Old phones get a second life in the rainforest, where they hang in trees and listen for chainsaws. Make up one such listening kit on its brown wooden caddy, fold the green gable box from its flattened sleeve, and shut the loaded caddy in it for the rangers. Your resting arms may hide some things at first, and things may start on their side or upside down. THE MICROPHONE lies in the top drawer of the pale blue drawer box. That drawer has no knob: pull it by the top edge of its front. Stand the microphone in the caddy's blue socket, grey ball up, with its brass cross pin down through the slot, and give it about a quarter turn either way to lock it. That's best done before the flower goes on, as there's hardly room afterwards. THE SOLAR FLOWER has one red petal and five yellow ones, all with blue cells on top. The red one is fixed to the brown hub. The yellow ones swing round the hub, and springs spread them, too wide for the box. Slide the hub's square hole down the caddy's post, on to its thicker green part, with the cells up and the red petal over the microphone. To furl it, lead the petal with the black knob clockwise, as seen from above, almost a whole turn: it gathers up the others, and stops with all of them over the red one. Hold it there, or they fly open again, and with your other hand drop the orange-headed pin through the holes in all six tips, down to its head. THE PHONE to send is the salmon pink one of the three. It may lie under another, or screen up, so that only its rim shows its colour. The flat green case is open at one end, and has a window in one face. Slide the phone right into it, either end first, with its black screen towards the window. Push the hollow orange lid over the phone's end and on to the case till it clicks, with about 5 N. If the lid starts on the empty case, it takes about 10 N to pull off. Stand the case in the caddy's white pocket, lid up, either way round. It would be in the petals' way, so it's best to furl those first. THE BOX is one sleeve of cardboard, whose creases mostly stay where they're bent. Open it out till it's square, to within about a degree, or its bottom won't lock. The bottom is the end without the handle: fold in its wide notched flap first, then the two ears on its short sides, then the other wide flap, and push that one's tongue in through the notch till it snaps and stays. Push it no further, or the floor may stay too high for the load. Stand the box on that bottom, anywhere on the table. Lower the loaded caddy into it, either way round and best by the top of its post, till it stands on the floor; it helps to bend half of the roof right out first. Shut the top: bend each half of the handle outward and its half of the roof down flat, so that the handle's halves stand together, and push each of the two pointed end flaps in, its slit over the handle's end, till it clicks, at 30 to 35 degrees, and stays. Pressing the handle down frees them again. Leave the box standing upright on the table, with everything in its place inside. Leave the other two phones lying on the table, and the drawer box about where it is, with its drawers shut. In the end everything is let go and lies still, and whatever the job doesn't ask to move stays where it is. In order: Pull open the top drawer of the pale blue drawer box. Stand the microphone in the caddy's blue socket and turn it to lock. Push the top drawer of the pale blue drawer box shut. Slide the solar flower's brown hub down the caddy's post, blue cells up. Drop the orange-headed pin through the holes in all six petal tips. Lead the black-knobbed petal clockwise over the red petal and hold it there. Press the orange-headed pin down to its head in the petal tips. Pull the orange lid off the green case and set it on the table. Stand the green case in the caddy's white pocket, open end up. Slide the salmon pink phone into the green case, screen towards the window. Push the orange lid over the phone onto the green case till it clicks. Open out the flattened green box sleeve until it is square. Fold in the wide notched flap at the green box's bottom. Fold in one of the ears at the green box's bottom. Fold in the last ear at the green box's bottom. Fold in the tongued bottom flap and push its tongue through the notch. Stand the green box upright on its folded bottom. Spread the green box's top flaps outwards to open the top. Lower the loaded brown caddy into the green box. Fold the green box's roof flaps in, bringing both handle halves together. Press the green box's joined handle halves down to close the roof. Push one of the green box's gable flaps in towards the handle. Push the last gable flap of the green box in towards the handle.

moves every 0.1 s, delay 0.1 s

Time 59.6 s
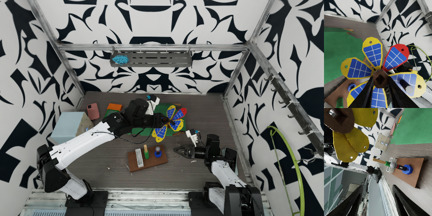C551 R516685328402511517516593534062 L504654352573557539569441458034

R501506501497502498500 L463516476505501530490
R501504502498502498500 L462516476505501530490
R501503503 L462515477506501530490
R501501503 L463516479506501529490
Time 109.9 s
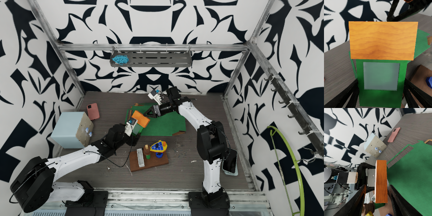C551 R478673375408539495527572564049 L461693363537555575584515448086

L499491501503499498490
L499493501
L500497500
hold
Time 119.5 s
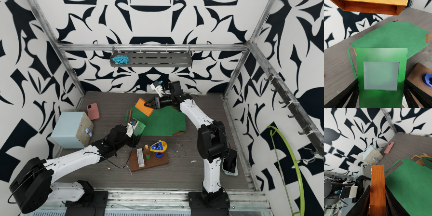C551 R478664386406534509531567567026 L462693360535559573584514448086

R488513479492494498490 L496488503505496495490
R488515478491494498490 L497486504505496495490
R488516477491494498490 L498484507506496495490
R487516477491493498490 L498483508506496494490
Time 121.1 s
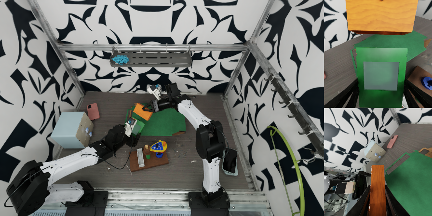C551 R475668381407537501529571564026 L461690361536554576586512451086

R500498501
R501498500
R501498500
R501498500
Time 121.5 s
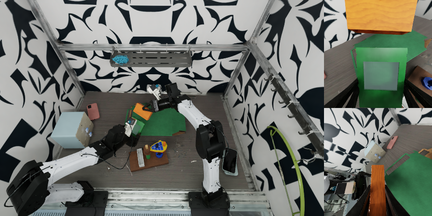C551 R475668381407536502529571564026 L461690361536554576586512451086

R501498500
R501498500
R514505497503504495490
R527512493506508490490
R528511493507508489490
R534507495511510489490
R539507498514511488490
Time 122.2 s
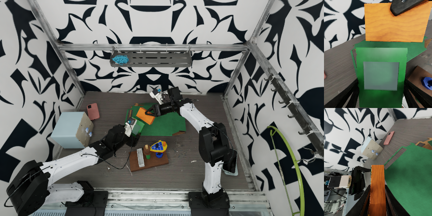C551 R480672377409542505536569563026 L461690361536554576586512451086

R541513497513511487490
R541511496514511487490
R541510494514511487490
R541510490514511487490
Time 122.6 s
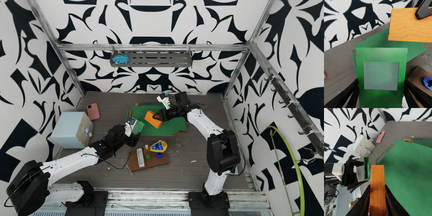C551 R491677373415551516548560564026 L461690361536554576586512451086

R540509487514510488490
R538509485514510488490
R536510483512509488490
R534512481512509488490
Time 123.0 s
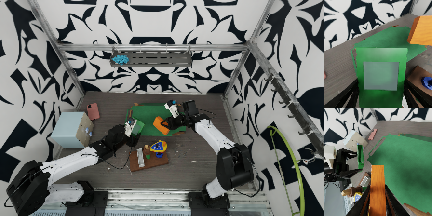C551 R502681364423557528559549564026 L461690361535555576586513451086

R533514481511509487490
R532517480510509487490
R530520481510509487490
R529523481510509487490
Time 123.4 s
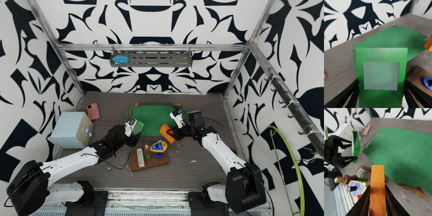C551 R511685354431562537568538563026 L461690361535555576586513451086

R528524482510509487490
R526527485510509486490
R525529488510510486490
R522531489510509486490
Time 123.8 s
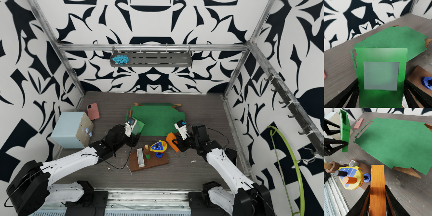C551 R519694345440566545576527559026 L461690361535555576586513451086

R521533495510510485490
R519531502511510485490
R517527507511510486490
R515520510510510488490
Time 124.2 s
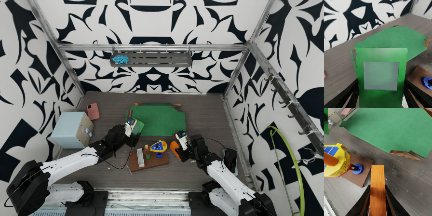C551 R523707339452571551581514556026 L461690361535555576586513451086

R511513513510509491490
R508509515509508494490
R507509514507507496490
R506508512506506496490
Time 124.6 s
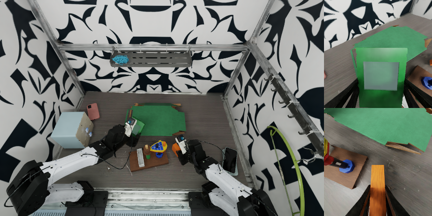C551 R526713340460572557585505553026 L461690361535555576586513451086

R504506511505505497490
R503505510505504497490
R504506509504504497490
R504506508504504498490
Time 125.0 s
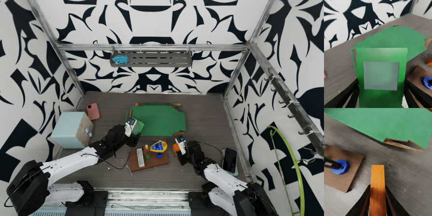C551 R526716341462571559586502552026 L461690361535555576586513451086

R503504507503503498490
R503502507503503498490
R503499507503503498490
R503499506503503498490
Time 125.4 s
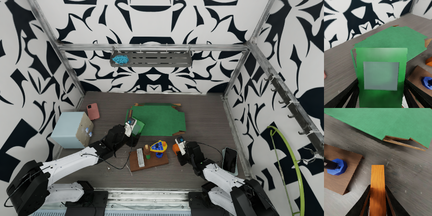C551 R526718341463571560586502551026 L461690361535555576586513451086

R504500505502503498490
R504501504501503498490
R503501503501502498490
R502501502
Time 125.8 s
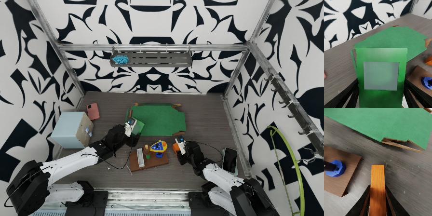C551 R526718342464570562586500550026 L461690361535555576586513451086

hold
hold
hold
hold
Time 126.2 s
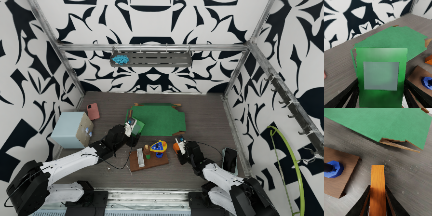C551 R527718343465570563587499549026 L461690361535555576586513451086

hold
R500500499500500500514 L501494502503505496490
R500500499500500500514 L502487503507510491490
R500500500500500500511 L503484504510515488490
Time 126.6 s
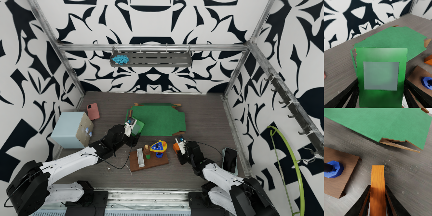C551 R527718343465570563587499549033 L461690361537554576586511450086

L508484502512518486490
R506490491 L513485499513521486490
R510479483 L515485497513523485490
R511466483498501500500 L515485494514523485490
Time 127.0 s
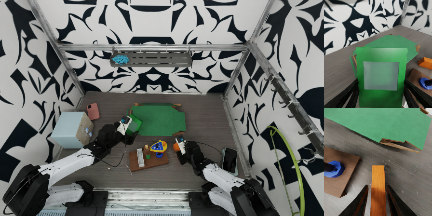C551 R527716342465569564587499549039 L459687363552542574580505441086

R511464484494501499500 L514487492513523486490
R509473488490501498500 L514491491511520489490
R504473494488502499500 L513494489510519491490
R501474497487502499500 L511495487510518491490
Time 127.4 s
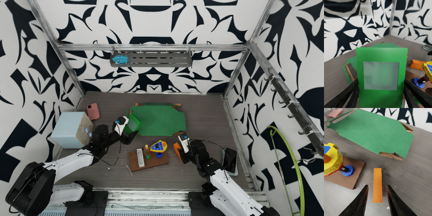C551 R528702340464566566587499549039 L461684363568528568570501429086

R496465502487502501500 L509498486509518491490
R492460505488502502500 L508501484508519492490
R489462504487502502500 L508501482508519492490
R488464502487502502500 L508502479508519492490
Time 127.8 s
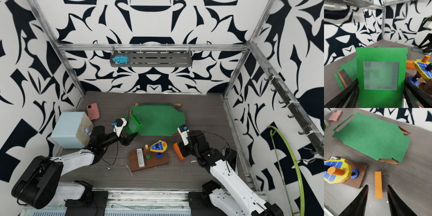C551 R527691343466572561589503546039 L462684361579518559560500420086

R482465501486502503500 L508507476507520492490
R476468500486501503500 L508511474506520493490
R473471499485501502500 L508512473506520493490
R470477497484502502500 L507506477505516495490
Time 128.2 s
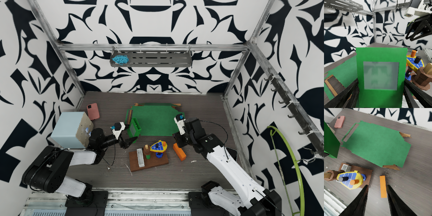C551 R520678347465576554589510544039 L463688357588510546546500411086

R467481495484502501500 L505500483505511496490
R465485495484502501500 L504496488504507497490
R464491493484503500500 L502500491502504498490
R463494492485503500500 L501505493
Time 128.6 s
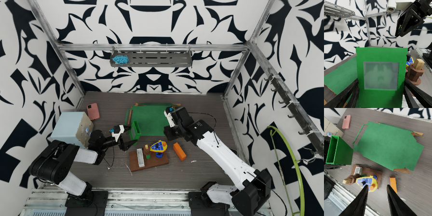C551 R507672348462581544588518543039 L464687354592504538538504407086

R462496490485503499500 L500508494497502500490
R463497490486503499500 L500508495497501500490
R463498490487504499500 L500505497
R467500489488504499500 L500503499
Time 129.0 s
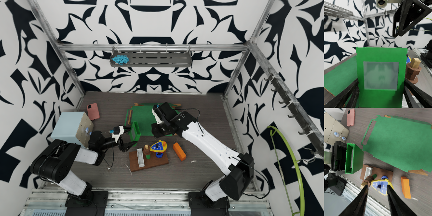C551 R492670347461586533588524541039 L464688352593504536536503407086

R478500491490503498500
R483499493491503498500
R485497494492503499500
R484497494493502499500
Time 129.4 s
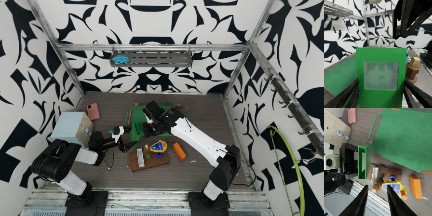C551 R482670346461588527589528537039 L464688352593504536536502407086

R486499493494501499500
R490499494494501498500
R492499494494501499500
R492498495495501499500
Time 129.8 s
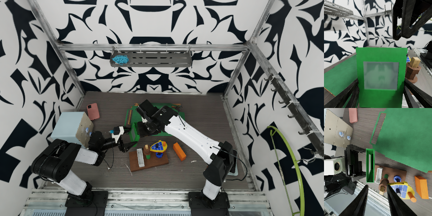C551 R477670345462589525589529534039 L464688352593504536536502407086

R493499494495500499500
R493499494495500499500
R493499495495499499500
R496500495496499499500
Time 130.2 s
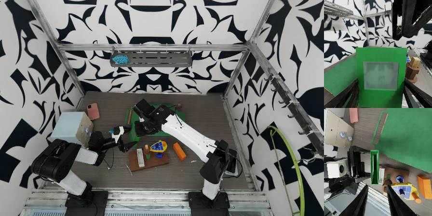C551 R474669345462589523590530533039 L464688352593504536536502407086

R498500495496499499500
R501501494496499499500
R501500495497499499500
R500500495497499499500
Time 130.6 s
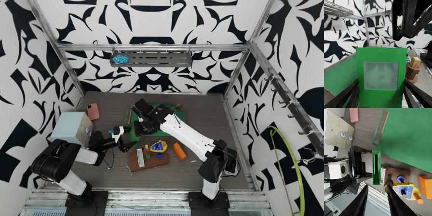C551 R473669345461590522590530532039 L464689352593504536536502407086

R501500495497499499500
R500500496
R500500497
hold
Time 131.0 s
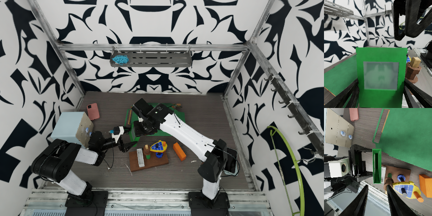C551 R473669344462590520590531532039 L464689352593504536536502407086

hold
hold
hold
hold
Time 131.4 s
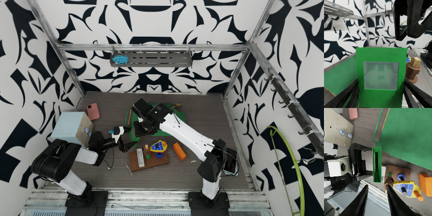C551 R473669344462591519590531532039 L464689352593504536536502407086

hold
R496509503502500499500
R492518505503499499500
R489526507503500499500
R489531509
R491525510
R494517509503501500500
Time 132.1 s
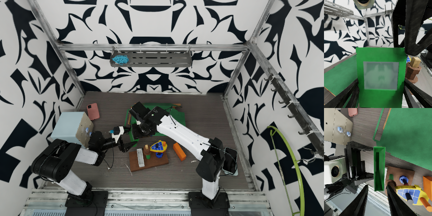C551 R470676344462591518589530533039 L464689352593504536536502407086

R497509507503501500500
R500506506
R501505505502501499461
R502505504502501499461
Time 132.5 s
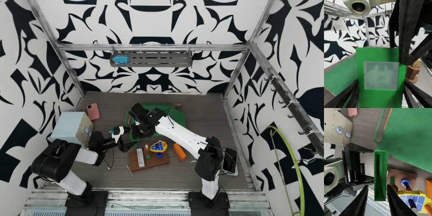C551 R469678345462590520589530534029 L464688352593504536536502407086

R500505503502501500482
R500505503501500500482
R499504502501500500482
R500503502
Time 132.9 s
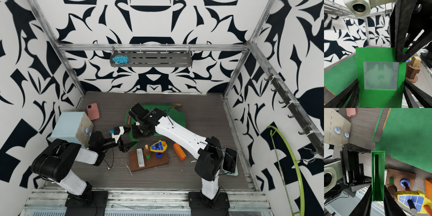C551 R469678345463591520590530533020 L464689352593505536536502407086

R500502502 L500498500
R500502502 L500497500
R500500502 L500496500
R500500502 L501496500
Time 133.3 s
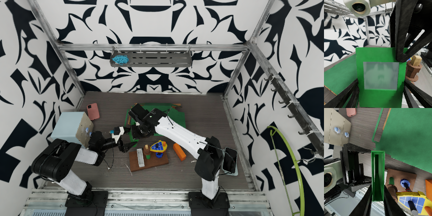C551 R469679345462591520589530533020 L464690352593505537537502407086

R500500502 L501496500
R500500502 L500496500501500499514
L500496500501500499506
R501500502 L501496500500500499505
R500498500
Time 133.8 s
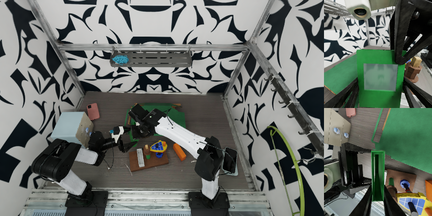C551 R469680346463590521590529533020 L463689352593504537537501407089

R500496499
R500496499 L500502499
R500497499 L500502499
R500496499 L500503499
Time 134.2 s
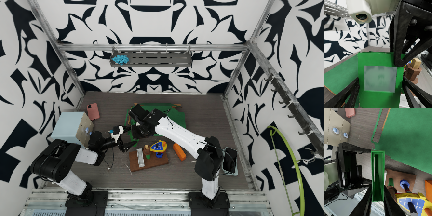C551 R469680346463590521590529533020 L464688352593503538537501407089

R500497499 L487503493
R500497499 L473503488
R500496500 L468507479493502502500
R500497500 L472513473485502502500
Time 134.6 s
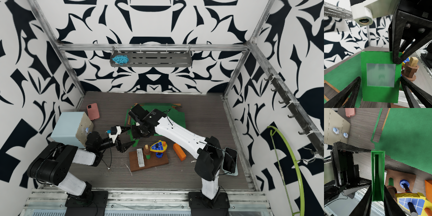C551 R469680346463591521590529533020 L459687351592503538538502408089

R500498499 L486521471477504502500
L495529473471504502500
R496492488501502497490 L498534478469502502500
R491484477503503494490 L498535480469501502500
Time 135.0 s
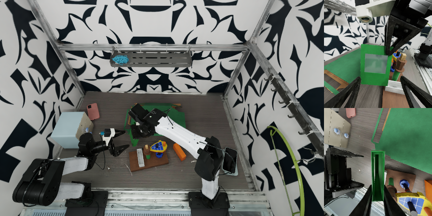C551 R469679346463591521590529533020 L454687345593510536537491407089

R487480471504504492490 L498530482472500502500
R496493465503506488490 L498528483473500502500
R511510465501510484490 L498525483474500503500
R515518466500510483490 L498523485476500503500
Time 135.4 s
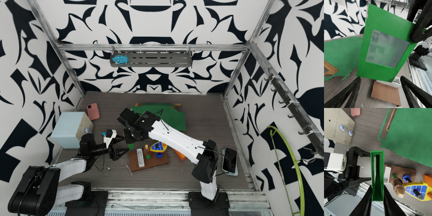C551 R464673336469592525591522535020 L454694341593520532537471412089

R522527472501511482490 L498520486477500503500
R528536480502511480490 L498518487477499503500
R530539487502511481490 L498517488479499503500
R524527494502509485490 L497517485477499504500
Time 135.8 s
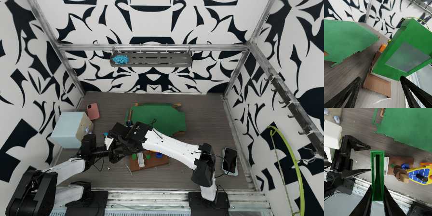C551 R467679326484595525595508530020 L453698337592529527538454420089

R516515499502507491490 L497518482474499504500
R511508502503505494490 L497518479472499505500
R509507502502504495490 L496519476471499506500
R509507501502503495490 L496519474471500506500
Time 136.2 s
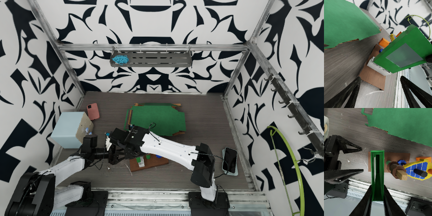C551 R470683324491596526597503525020 L452702333590538521541439432089

R509507501502502495490 L496518475473500505500
R508507500501502495490 L497516477477500504500
R506505500501501496490 L497515480480500504500
R503503500 L498513483483500503500
